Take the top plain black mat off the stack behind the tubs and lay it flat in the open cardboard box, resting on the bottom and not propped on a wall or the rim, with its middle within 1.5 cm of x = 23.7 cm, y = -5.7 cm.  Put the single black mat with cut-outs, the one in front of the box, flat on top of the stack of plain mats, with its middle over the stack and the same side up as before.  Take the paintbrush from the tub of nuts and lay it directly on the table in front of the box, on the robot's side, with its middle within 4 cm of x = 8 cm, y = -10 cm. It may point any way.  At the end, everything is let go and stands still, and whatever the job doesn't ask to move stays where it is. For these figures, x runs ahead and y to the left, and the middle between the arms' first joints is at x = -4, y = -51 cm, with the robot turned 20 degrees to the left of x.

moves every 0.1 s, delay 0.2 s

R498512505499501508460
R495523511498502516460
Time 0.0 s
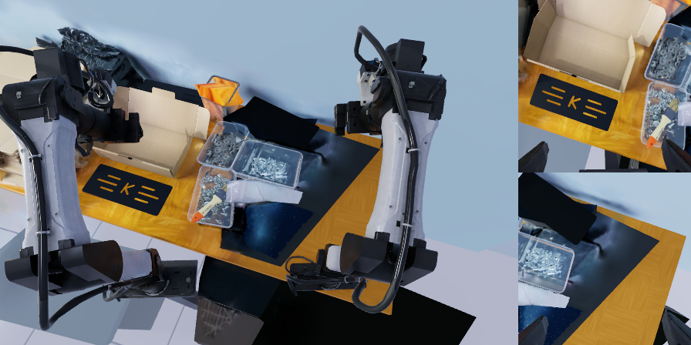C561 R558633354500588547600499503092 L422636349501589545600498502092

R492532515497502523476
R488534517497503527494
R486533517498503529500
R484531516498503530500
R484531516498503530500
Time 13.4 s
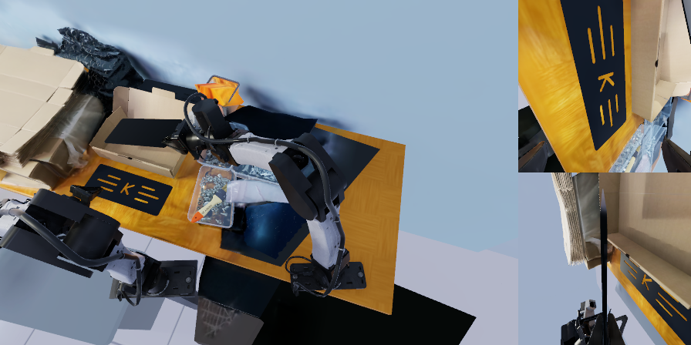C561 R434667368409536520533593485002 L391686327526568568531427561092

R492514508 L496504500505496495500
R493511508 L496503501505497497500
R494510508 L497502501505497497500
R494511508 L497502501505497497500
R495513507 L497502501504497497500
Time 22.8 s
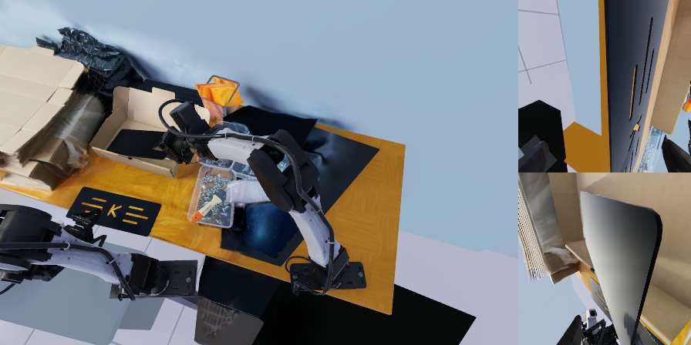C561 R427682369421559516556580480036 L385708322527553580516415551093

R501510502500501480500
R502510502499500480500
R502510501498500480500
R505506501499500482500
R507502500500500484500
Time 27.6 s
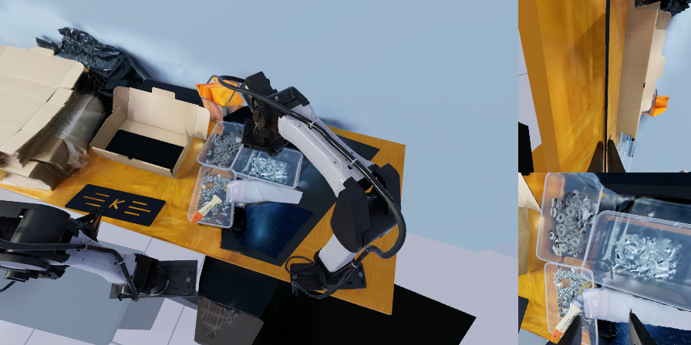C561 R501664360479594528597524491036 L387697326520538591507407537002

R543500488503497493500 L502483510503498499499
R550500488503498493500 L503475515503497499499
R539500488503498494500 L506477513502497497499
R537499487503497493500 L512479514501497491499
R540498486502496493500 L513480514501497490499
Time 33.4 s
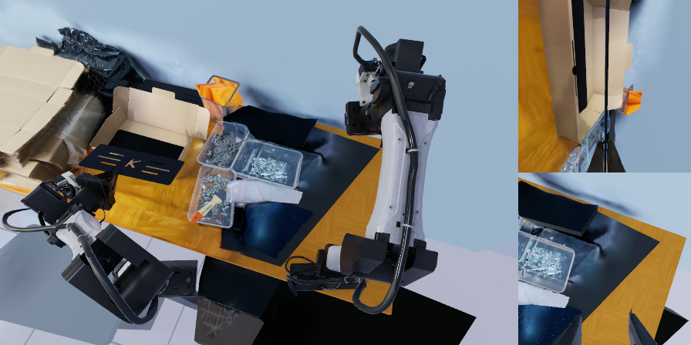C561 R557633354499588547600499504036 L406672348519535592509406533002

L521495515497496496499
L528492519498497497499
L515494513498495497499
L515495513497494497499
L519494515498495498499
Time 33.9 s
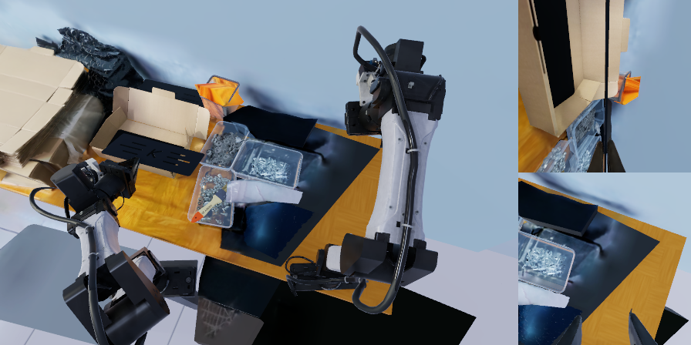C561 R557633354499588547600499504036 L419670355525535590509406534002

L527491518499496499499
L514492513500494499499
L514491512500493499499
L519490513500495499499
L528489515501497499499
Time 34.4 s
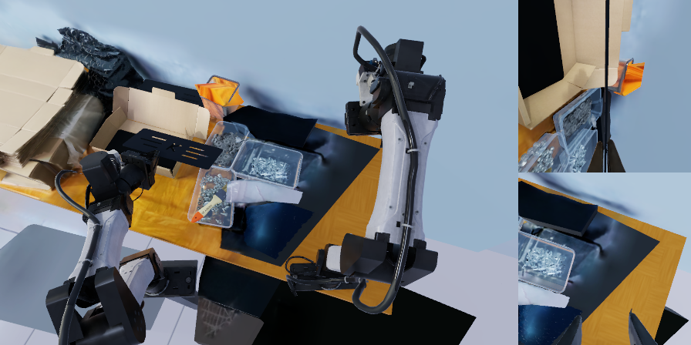C561 R557633354499588547600499504036 L431669360528538588509408537002

L514488513501495499499
L514488513501494499499
L520485514502495499499
L530482516503497499499
L516480515504495499499
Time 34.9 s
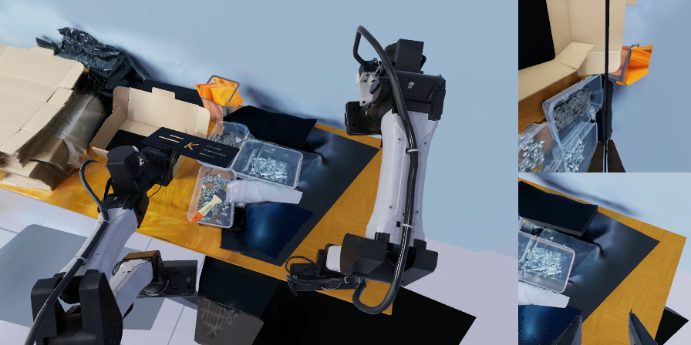C561 R557633354499588547600499504036 L444671362532541586510409539002

L516479514504494499499
L522479513504495499499
L532479513504497498499
L519479513505496498499
L518479513504495498499
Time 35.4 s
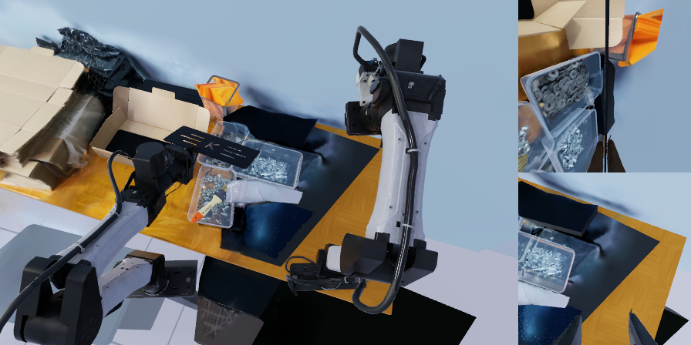C561 R557633354499588547600499504036 L459671364537542583513409540002

L524479512504496498499
L534478512505498497499
L521479512505496497499
L521480513504495497499
L527479513504496497499
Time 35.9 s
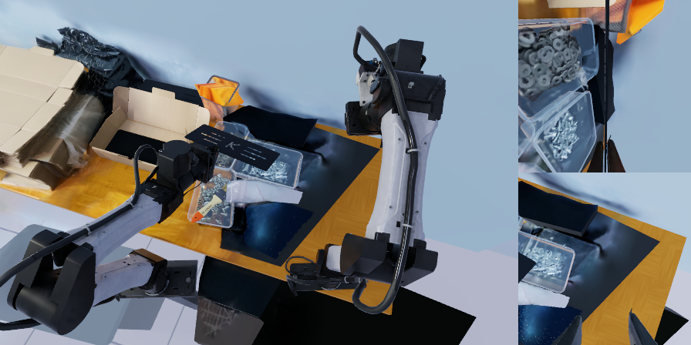C561 R557633354499588547600499504036 L473671364541542581515409540002

L536478514504498497499
L523479513504496497499
L523480516504496496499
L528481520504496496499
L537482522504498496499
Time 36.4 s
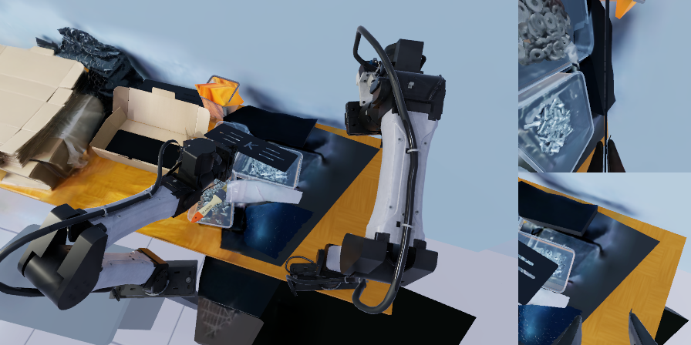C561 R557633354499588547600499504036 L486671365543543579517410540002

L524482518504497496499
L520484524504495496499
L521485533504494496499
L527487539503495497499
L520490543503495497499
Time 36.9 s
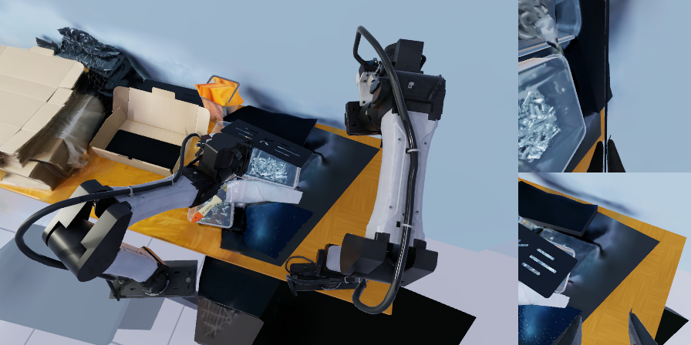C561 R557633354499588547600499504036 L498672370545542579517409539002

L513491547504494496499
L508493550504493497499
L502491538503494497499
L498495537502494497499
L497498538502495497499
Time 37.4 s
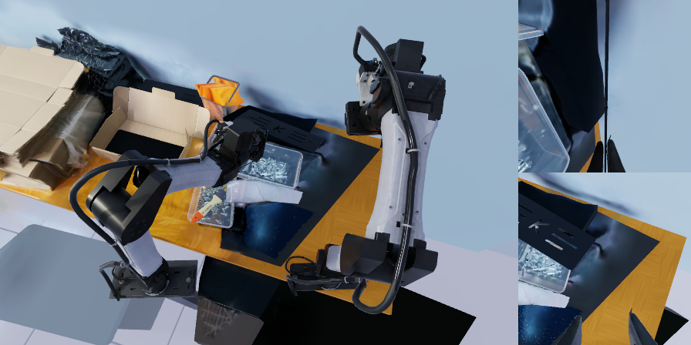C561 R557633354499588547600499504036 L507676384543543579517410539002

L497502540501495498499
L497499531501496498499
L498497525501497498499
L497496523502498498499
L496498523501498498499
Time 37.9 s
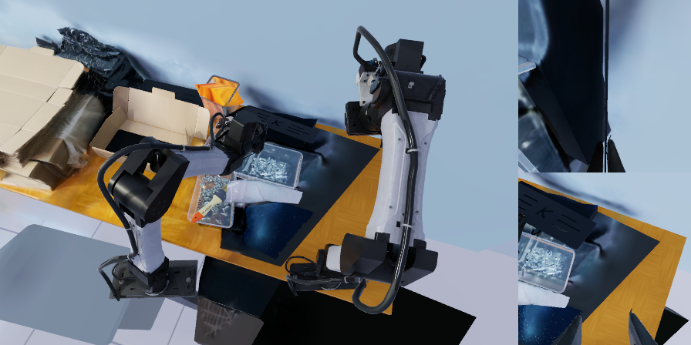C561 R557633354499588547600499504036 L507681394540545580516411542002

L495499521
L495497519502498499499
L495499517
L495500517500498500499
L494503517
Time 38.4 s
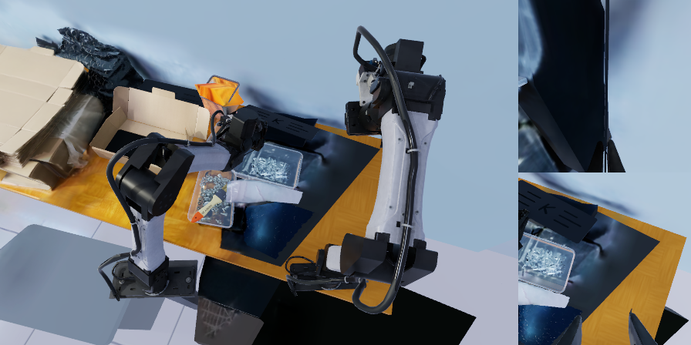C561 R557633354499588547600499504036 L507684398541545580515411542002

L493504517
L493503515
L493503513500497501499
L493502512500497501499
L493501511500497501499
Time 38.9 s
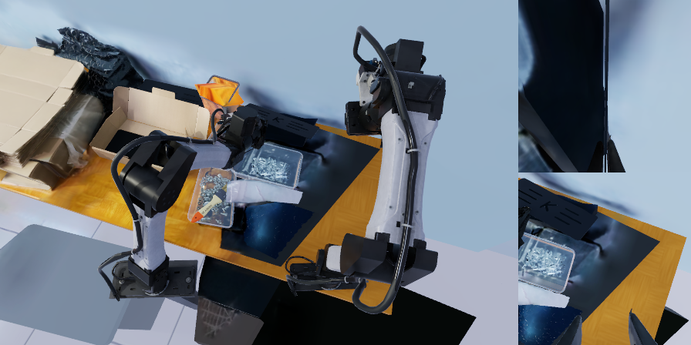C561 R557633354499588547600499504036 L507685400541545579515411542002

L493501511500497501499
L492501511500497501499
L493501511500497501499
L493501511500497501499
L492501511500497501499
L493501511500497501499
L492502511500497501499
L492501511500497501499
L492502511500497501499
L492502511500497501499
L495504508494499506533
L498506506488501511533
L500502505486503513518
L504491508488504511500
L502490506489502509500
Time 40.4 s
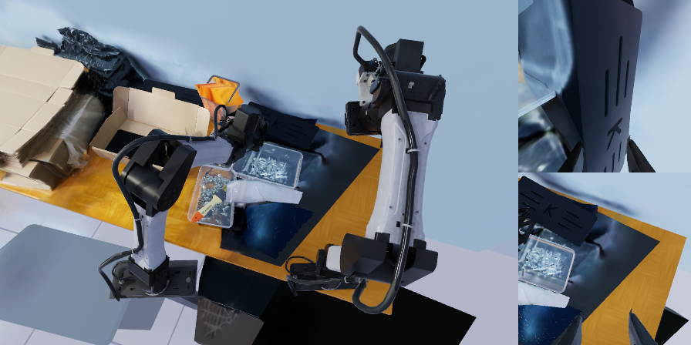C561 R557633354499588547600499504036 L506690398538557573523418552034

L499495504488501508500
L494495499491500506500
L493490496496500503500
L488474488499506504500
L484458481501513506500
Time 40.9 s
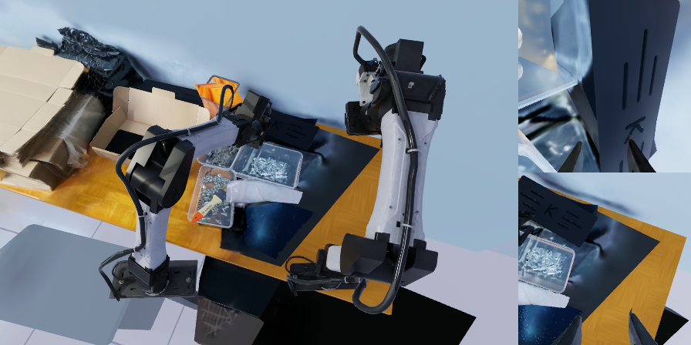C561 R557633354499588547600499504036 L505692395529579555538438569034

L482446477503519507500
L481447476503522508500
L480459478503524508500
L481467480504525508500
L481475481505525508500
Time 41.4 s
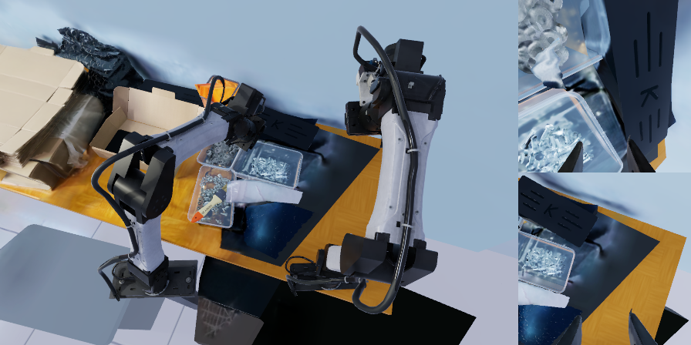C561 R557633354499588547600499504036 L500683383530586542557448564034

L480481479504526508500
L478488476503526509500
L477492476502526509500
L477493476503525509500
L478492477503525509500
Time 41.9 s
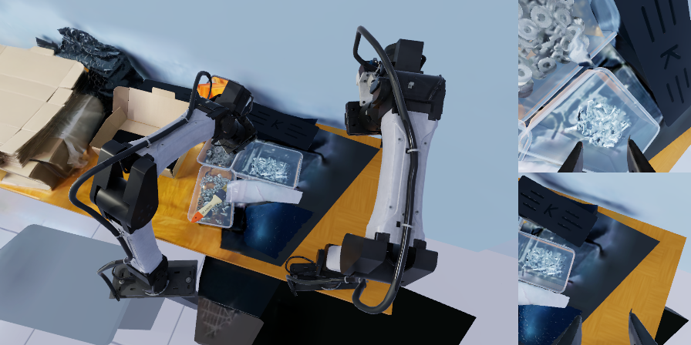C561 R557633354499588547600499504036 L493679372532590530580458542034

L478492476503526509500
L478492477503526509500
L477494477503526509500
L477494477503525509500
L476495477503525510500
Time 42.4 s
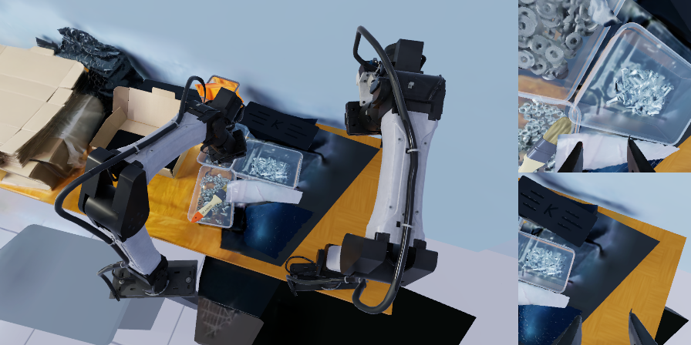C561 R557633354499588547600499504036 L486681360528595516594470514034

L476495477503525510500
L476495478503525510500
L475496478503525510500
L475497478503526511500
L475497477503526511500
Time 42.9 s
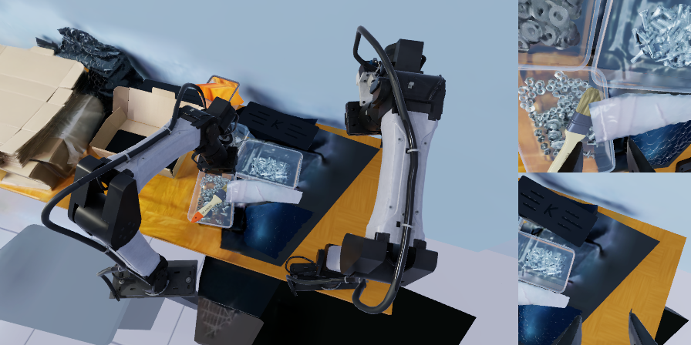C561 R557633354499588547600499504036 L478682348521598504597480483034

L481496487504518508500
L483495488504517508500
L484496487503516508500
L484496485503516508500
L487495491504511506500
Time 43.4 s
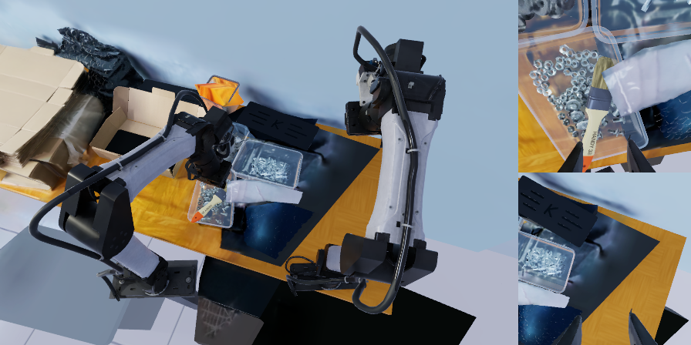C561 R557633354499588547600499504036 L472683340511599499590489459034

L488495493504510505500
L488495493503509505500
L488496492502508506500
L489495493502508505500
L489496494503507505500
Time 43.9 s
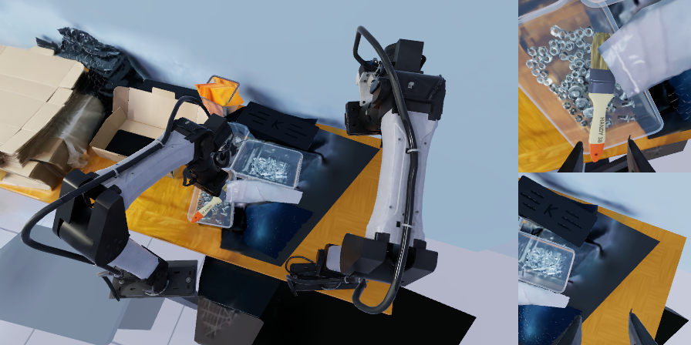C561 R557633354499588547600499504036 L468684335506600497584494445034

L489495494503507505500
L489495494503506504500
L491495497503504503500
L493494499503503503500
L494494500503502502500
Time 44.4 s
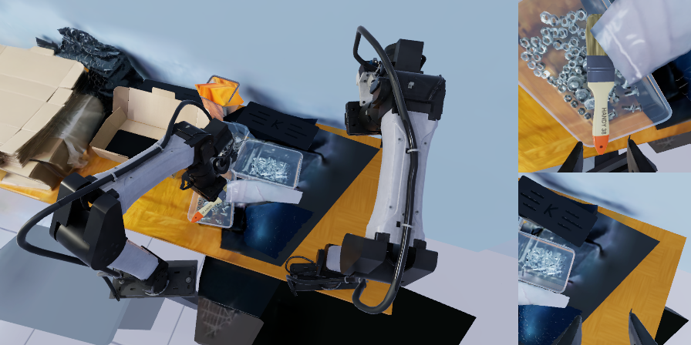C561 R557633354499588547600499504036 L466685332502600496579497438034

L494494500503501502500
L494494500503500502500
L494494500503500502500
L495495500503500502500
L495495500
L494494500
L494494501
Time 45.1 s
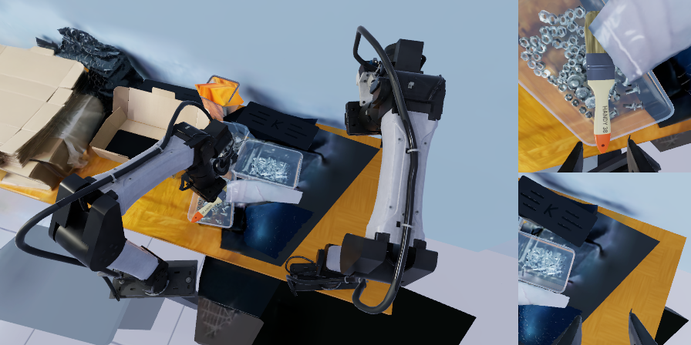C561 R557633354499588547600499504036 L466685332501600497577497437034

L494494501
L494494501
L494494501
L496508502502498501513
L499520503502497501513
L501528503501496501505
L500520501499496502500
L499520500498497502500
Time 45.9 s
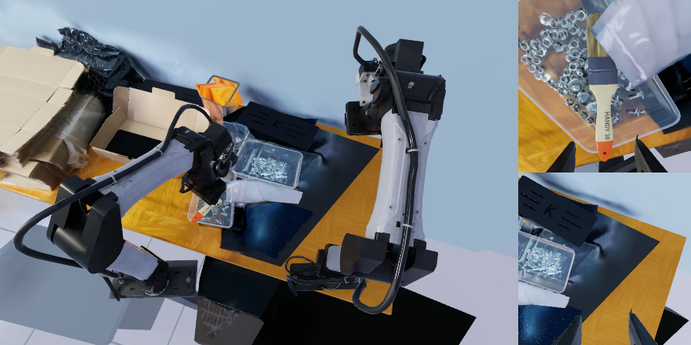C561 R557633354499588547600499504036 L466688332501600500577499437047

L499520501499497502500
L499520500499497502500
L498518499498498502500
L499515500498498502500
L499514500498498502500
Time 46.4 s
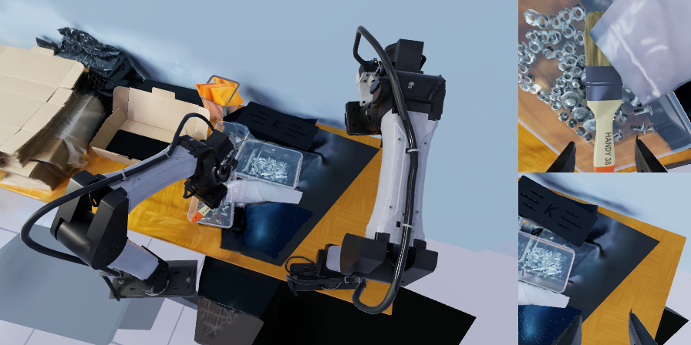C561 R557633354499588547600499504036 L466694333501600500578499438047

L499514500
L499514499
L499514499
L499511500
L499508500
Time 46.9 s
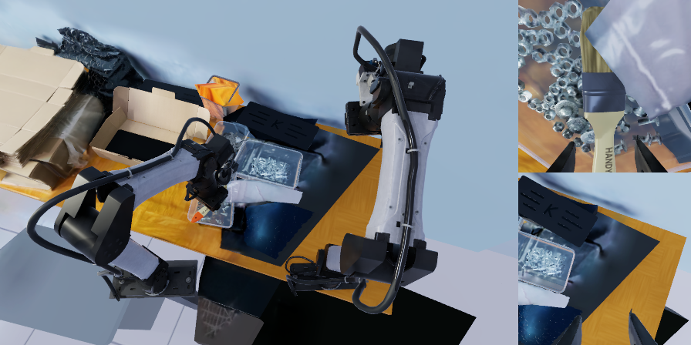C561 R557633354499588547600499504036 L466698332501600500578499438047

L499505500
L499505500
L499505500
L499505500
L499505500
L499505500
L499504500
L500503500
L500502501
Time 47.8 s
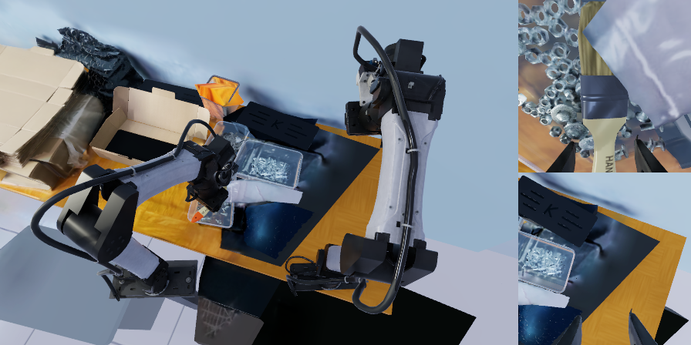C561 R557633354499588547600499504036 L466700332500600499579499438047

L500502501
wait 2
L500501501500499500460
L500501501501499500460
L500500500501500500473
L500500500500500500473
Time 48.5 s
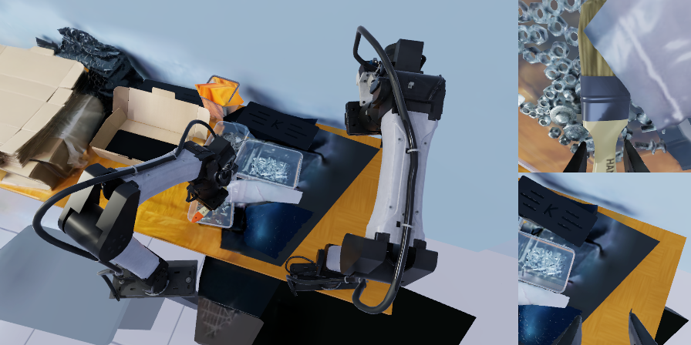C561 R557633354499588547600499504036 L466700332500600498579499439028

L500500499500500500473
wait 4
L498496499500492500490
L497492499500485500490
L496491499500477500490
L496490500501473500490
L495483501502472499490
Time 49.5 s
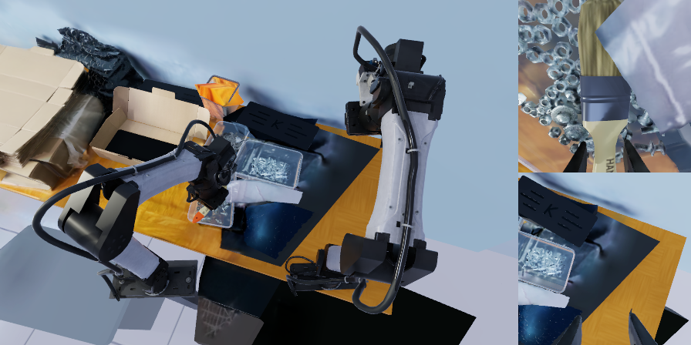C561 R557633354499588547600499504036 L466700332499600499583500445028

L494476502504471499490
L492460505507471500490
L491446510511472499490
L482449518513473498490
L471461520513473498490
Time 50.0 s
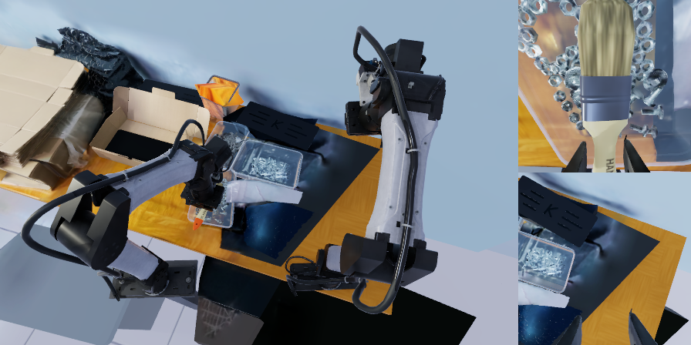C561 R557633354499588547600499504036 L463694328496600496596503473028

L469475516509478499490
L466482513507481500490
L462485512506482499490
L460486510506483500490
L459490507505484500490
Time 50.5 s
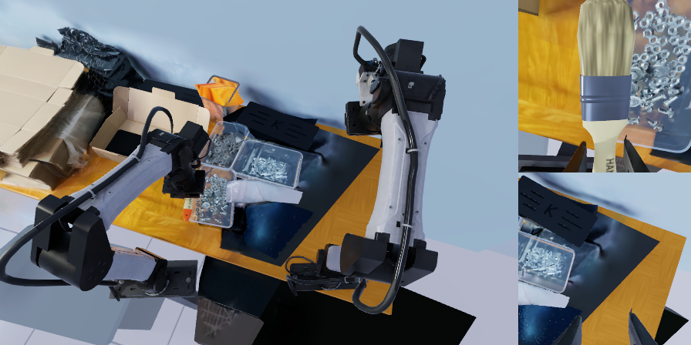C561 R557633354499588547600499504036 L452685333496600504600504504028

L457494505504485501490
L458497504503486501490
L458499505504487501490
L457501505505487501490
L457502504504487501490
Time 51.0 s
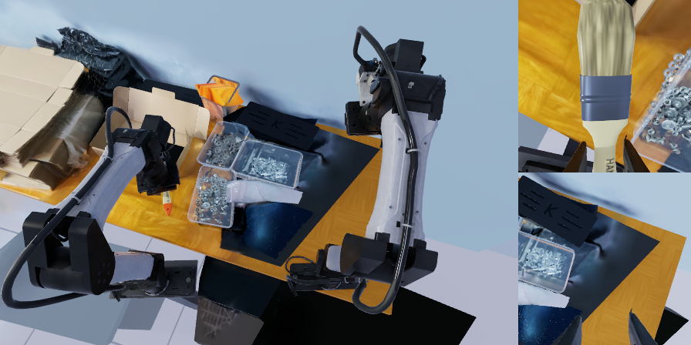C561 R557633354499588547600499504036 L435683336495600507595503531028

L458505503504488501490
L458508504503488501490
L459512502502488500490
L465521501501491500490
L473527500500494499490
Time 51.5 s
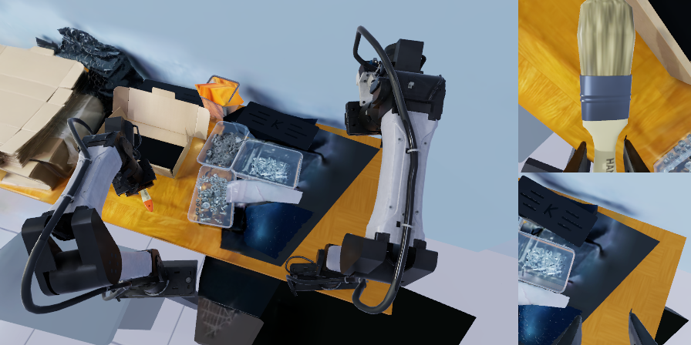C561 R557633354499588547600499504036 L418686339492599511586501552028

L480528498499497499490
L487519498
L492515498
L494514500
L495515499
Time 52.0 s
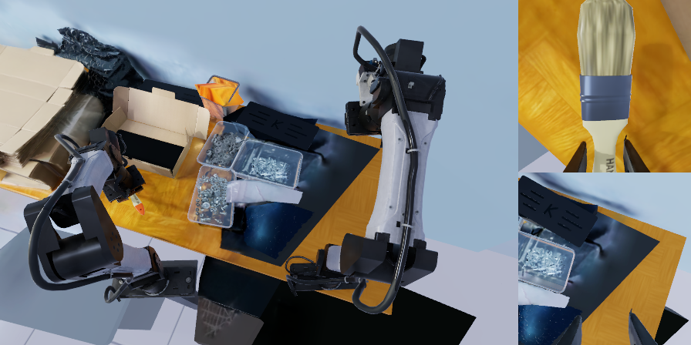C561 R557633354499588547600499504036 L408696339490599511580502560028

L496514498
L496511499
L496509499
L496508499
L496508499
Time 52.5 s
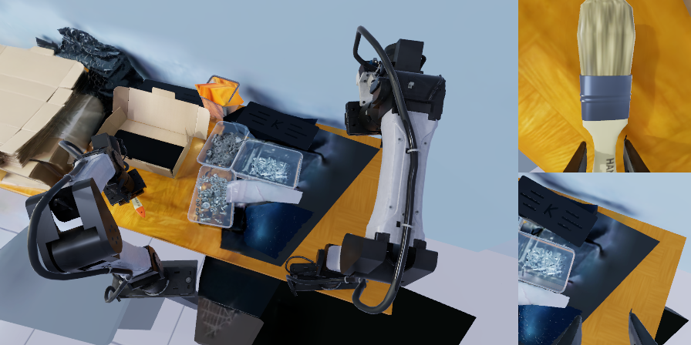C561 R557633354499588547600499504036 L407702339489599511581502559028

L497509500
L497506500
L498503499
L498501499
L499501499
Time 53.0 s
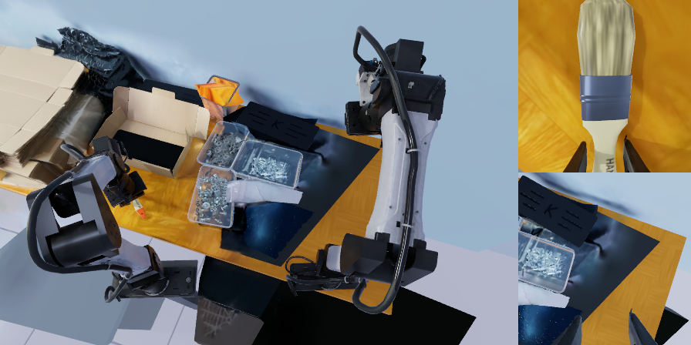C561 R557633354499588547600499504036 L406705339489599511581502559028

L499501499
L499501499
L498501499
L499501499
hold
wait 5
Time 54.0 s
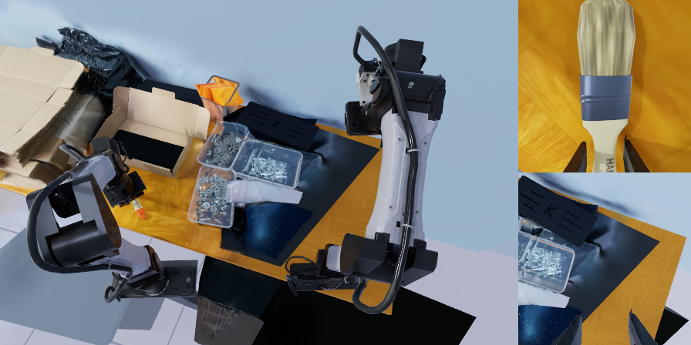C561 R557633354499588547600499504036 L406705339490599511581502559028

hold
hold
hold
L500501499499499500528
L500501499499499500528
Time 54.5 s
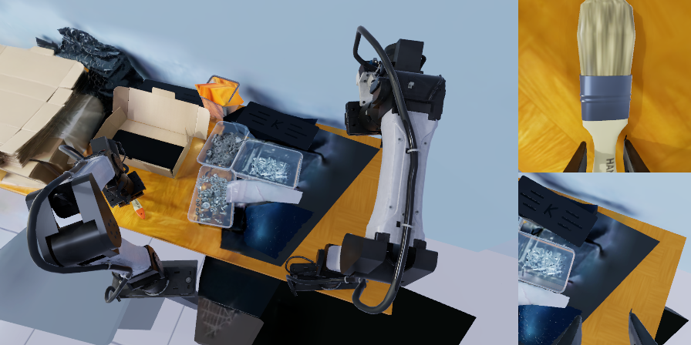C561 R557633354499588547600499504036 L406705339490599512581501559028

L500501500500499500522
L500500500
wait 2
L501485500
L501471500
L500451502
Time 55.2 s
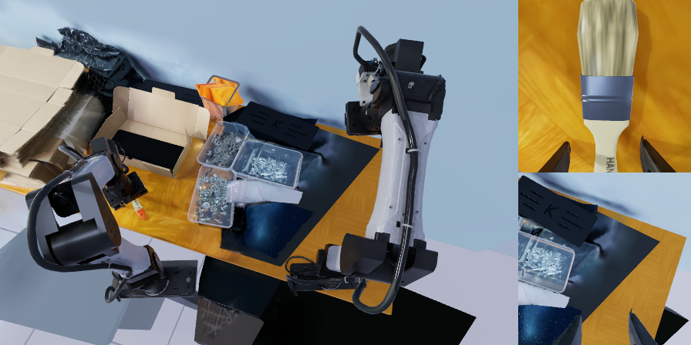C561 R557633354499588547600499504036 L406705339491599511581501559055

L496433513508500503500
L496424516510500504500
L498424513509500504500
L498447512509500504500
L497468513509500504500
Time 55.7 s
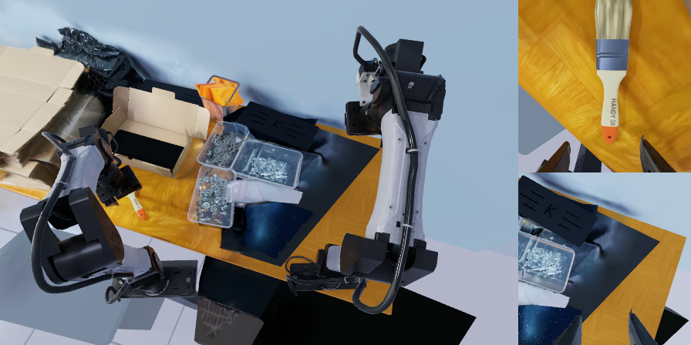C561 R557633354499588547600499504036 L408688334494600503581503559055

L498482508506499503500
L499485507505499502500
L499485508505500502500
L499484508505500502500
L499484508505500502500
L499485509506500503500
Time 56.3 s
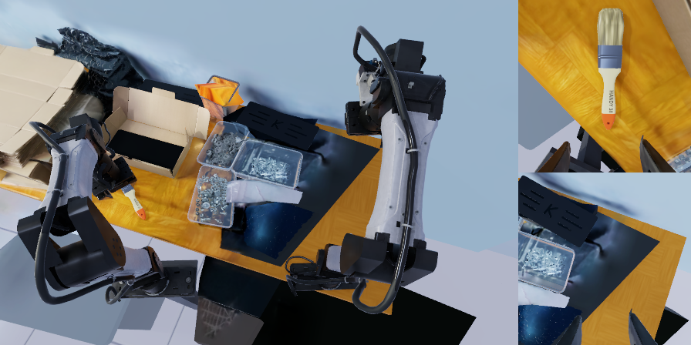C561 R557633354499588547600499504036 L407681335493600506581502559055

L499485509506500503500
L498485508505499502500
L498485508505499502500
L498485508506500503500
L499485509506500502500
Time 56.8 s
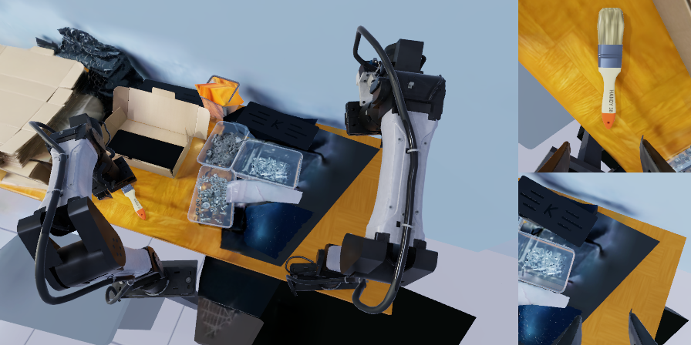C561 R557633354499588547600499504036 L407681335493600506581502559055

L499486508505500502500
L499486508505500502500
L499486508505500503500
L499486508505500503500
L499486508505500502500
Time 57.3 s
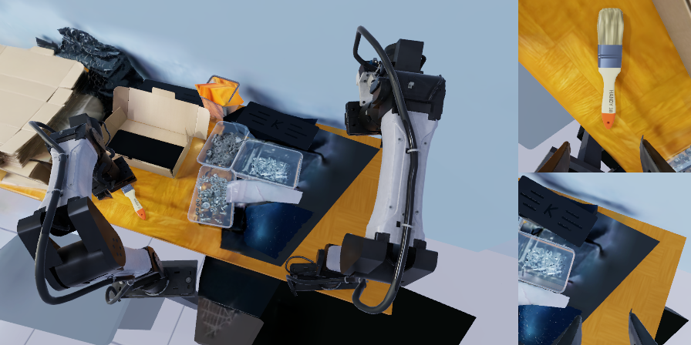C561 R557633354499588547600499504036 L407681335493600506581502559055

L498486508505499502500
L498486508505499502500
L499485508505500503500
L499486508505500502500
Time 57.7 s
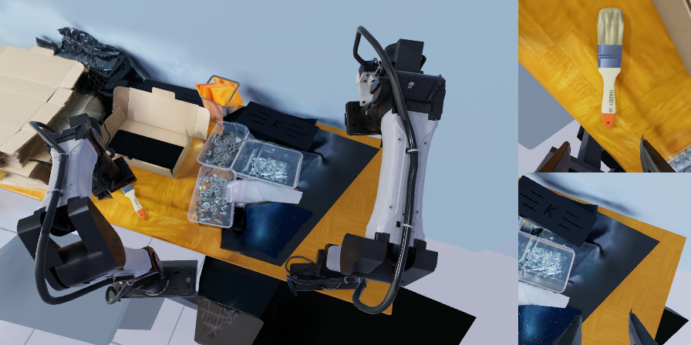C561 R557633354499588547600499504036 L407681335493600506581502559055

L498486508505499502500
done
